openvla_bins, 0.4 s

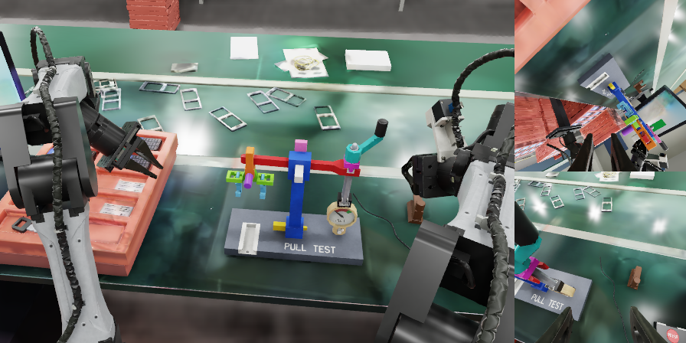R 280 -3 765, -18 -10 98, 98 -9 18, 54. L -197 -3 858, 68 54 49, 49 -84 24, 18. Camera 730, 0 -76 -64

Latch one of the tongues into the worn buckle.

153 154 141 134 137 126 149 106 130 133 148 130 149 48
